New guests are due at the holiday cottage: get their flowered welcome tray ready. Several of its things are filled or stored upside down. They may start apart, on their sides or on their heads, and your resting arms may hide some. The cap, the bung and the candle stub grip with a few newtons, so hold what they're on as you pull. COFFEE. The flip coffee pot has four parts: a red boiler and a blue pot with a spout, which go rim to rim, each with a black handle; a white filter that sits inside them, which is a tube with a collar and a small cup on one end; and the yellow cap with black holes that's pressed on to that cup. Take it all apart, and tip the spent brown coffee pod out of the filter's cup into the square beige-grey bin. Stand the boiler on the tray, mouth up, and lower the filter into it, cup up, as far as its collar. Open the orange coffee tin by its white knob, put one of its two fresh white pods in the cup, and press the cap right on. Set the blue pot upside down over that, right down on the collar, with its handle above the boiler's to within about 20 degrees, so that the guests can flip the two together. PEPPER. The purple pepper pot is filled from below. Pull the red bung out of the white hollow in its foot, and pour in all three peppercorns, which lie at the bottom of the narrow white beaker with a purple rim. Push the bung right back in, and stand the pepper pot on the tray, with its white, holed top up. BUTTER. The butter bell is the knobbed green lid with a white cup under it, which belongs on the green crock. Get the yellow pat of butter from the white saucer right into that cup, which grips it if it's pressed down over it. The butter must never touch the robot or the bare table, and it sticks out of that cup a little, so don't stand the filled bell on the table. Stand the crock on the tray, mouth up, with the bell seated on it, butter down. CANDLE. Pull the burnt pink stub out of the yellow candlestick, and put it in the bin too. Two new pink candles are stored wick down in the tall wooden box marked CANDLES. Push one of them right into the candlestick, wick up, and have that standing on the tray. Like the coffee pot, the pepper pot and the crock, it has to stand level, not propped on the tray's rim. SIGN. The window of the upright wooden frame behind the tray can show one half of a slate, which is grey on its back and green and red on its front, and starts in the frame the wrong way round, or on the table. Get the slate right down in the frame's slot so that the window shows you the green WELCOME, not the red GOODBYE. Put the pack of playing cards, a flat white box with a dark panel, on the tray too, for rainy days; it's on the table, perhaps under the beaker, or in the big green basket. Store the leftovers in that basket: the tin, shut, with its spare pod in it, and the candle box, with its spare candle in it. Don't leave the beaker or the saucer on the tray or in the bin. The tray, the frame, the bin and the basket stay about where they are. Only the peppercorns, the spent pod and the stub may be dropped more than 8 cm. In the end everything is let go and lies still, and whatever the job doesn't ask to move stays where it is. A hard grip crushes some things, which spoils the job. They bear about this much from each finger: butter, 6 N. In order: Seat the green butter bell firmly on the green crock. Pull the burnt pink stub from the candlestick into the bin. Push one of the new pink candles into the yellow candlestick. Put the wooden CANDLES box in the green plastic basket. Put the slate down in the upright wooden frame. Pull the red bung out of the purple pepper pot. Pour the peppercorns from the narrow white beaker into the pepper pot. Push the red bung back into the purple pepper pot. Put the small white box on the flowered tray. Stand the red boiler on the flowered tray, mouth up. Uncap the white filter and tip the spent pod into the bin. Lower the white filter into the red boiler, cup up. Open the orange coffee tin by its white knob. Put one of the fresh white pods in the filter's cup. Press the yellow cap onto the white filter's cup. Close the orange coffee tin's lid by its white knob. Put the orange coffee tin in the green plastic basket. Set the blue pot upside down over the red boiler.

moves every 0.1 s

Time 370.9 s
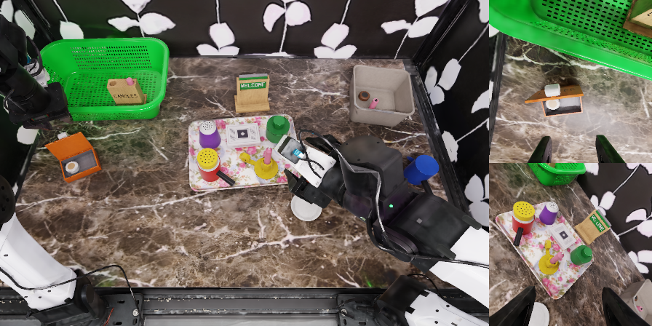C564 R526632319457555571556455569065 L395649348495599513594500535042

L483522505499494499500
L485519505499495500500
L486520504499495499500
L487522503498496499500
